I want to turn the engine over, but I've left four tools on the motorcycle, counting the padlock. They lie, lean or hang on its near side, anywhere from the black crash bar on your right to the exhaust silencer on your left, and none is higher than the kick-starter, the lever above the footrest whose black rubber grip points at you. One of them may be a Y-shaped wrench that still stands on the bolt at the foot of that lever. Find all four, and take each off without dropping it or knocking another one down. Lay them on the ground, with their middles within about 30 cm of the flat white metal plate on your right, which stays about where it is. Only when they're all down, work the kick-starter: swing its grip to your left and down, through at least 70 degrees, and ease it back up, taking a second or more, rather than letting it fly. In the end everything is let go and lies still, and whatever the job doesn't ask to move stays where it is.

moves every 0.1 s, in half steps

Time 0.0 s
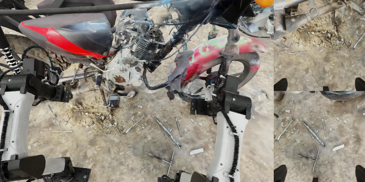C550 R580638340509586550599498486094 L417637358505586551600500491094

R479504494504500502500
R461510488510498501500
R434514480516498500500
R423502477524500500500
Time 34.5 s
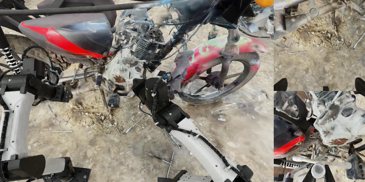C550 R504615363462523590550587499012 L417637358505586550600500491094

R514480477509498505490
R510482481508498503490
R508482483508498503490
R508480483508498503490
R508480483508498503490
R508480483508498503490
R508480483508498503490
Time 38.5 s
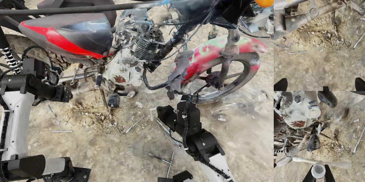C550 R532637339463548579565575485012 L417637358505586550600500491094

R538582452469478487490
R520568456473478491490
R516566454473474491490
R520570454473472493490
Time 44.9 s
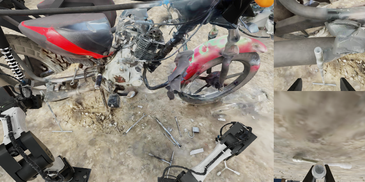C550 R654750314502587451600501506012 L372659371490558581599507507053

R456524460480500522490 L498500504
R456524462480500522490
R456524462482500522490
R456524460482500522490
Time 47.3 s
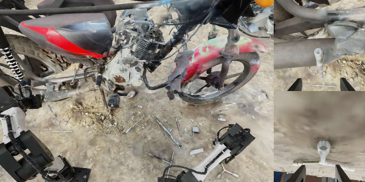C550 R651755310499584445600506506040 L372659372491557582600507506053

R477490492495502513500
R479490494497502510500
R479490494497502510500
R479490494497502510500
R480468498499500508500
R482444504502500504500
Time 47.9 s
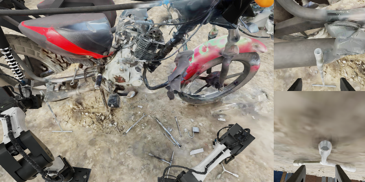C550 R650755309498583445600507506040 L372659372491557582600507506053

R481416508504498502500 L495504509500500498492
R488386519510498495500 L490508519498500496492
R499368532513496489500 L486508525497500494495
R479372534520494494500 L489502533497502494500
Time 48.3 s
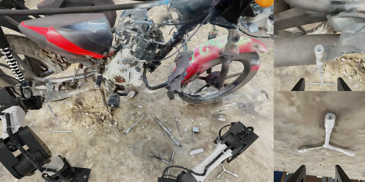C550 R650744309500585447600504507040 L371664373494561579600503506045

R449390531522490504500 L491488537
R428410527523486512500 L493482537502504500500
R421430532530484515500 L500488538502506498494
R419442534534484519500 L504492544500506498494
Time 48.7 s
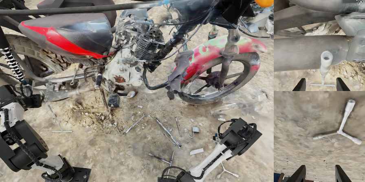C550 R640733310498588453599509512040 L368667377496563578600501505041

R419450534534486519500 L508496541500508496500
R417452536536484519500 L510494539500506498500
R411452539538484520500 L505492536500506498500
R411452537538484520500 L507490533502506498500
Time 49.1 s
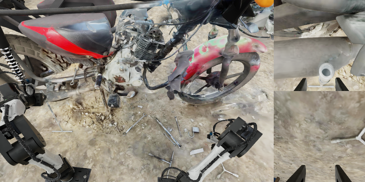C550 R629729310491592462597517518040 L369670381499565576600499502040

R411450539540484520500 L507488531
R409452537540484520500 L509490527502504498500
R409454535538484520500 L509486527
R407452535538484522500 L506480526
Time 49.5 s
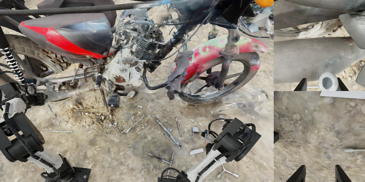C550 R615723312482595475593524528040 L369672383501566575600497501040

R405452535538484522500 L506476522
R405454533538484522500 L504472520
R401454532538484524500 L504472520504502502461
R396452530538484524500 L504474520504502502461
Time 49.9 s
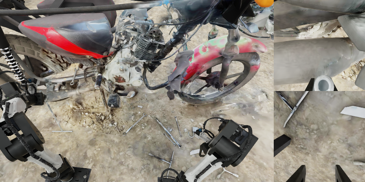C550 R603719314474596487588529538040 L369672383502566575600498500017

R398454528537484525500 L504474518504502502483
R394452526537484527500 L504476518504502500485
R392450524537484529500 L504476518504500500485
R391452520535486531500 L504476518504500500485
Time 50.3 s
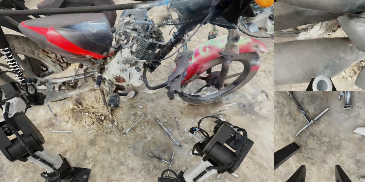C550 R590714316466594498582530548040 L369672383501566575600498500016

R387448517535486531500 L504476518
R383448515535484533500 L504474518
R383448511533484533500 L504476518
R381446511531484535500 L504474518
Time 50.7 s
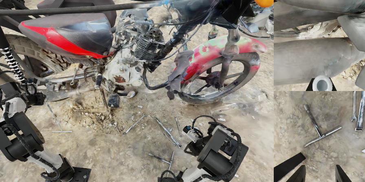C550 R578710318457590508575530559040 L369672383501566575600498500016

R380446507531486535500 L504474518
R382446507529486535500 L504474518
R382444505530488537500 L504474518
R380444505530488537500 L504474518
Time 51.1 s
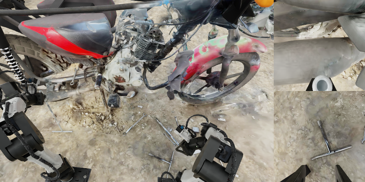C550 R564705319447583515566530569040 L369672383502567575600498500016

R384446503530488537500 L504474518
R386444505530488537507 L503468510508500501490
R388444509530490537507 L502460504513500505490
R394446510530492537500 L502454498515500507490
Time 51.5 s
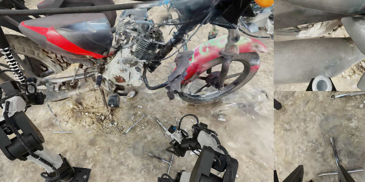C550 R549700319435574518555530578047 L369672383501568574600497501016

R395446514532494537500 L503446492517500508490
R397446516534494537500 L503438486517498510490
R401446517534494537500 L502434482519498510490
R401444517534494537500 L507422465521496514490
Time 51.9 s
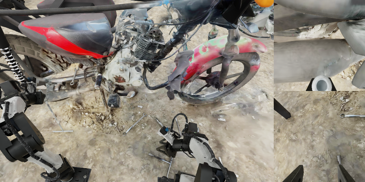C550 R535696318426564522547526584047 L369669383500566575600497502016

R401442519534494539500 L511418451524494518490
R425448517525496534500 L510428457522496516490
R432446521525496534500 L505424451524494518490
R429444519525494534500 L505422447524494520490
